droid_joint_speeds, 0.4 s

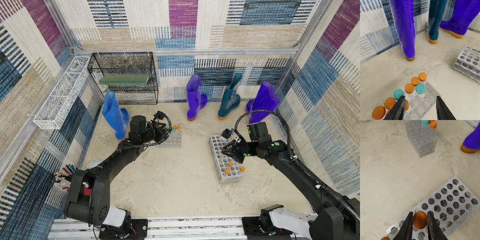R joints 15 69 53 -38 -30 -35, 275 -145 174, 35 61 -71, 87 -50 0, 20. L joints -15 84 51 6 28 14, 399 123 188, 64 -65 -41, -71 -70 1, 39. Camera -114 60 889, 62 0 -78, -2 -100 -1

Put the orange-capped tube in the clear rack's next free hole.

[0.04, 0.21, 1.08, -0.82, 0.03, 0.05, 0.85, -0.54, -0.23, -0.63, 0.92, -0.49, -0.31, 0.56]
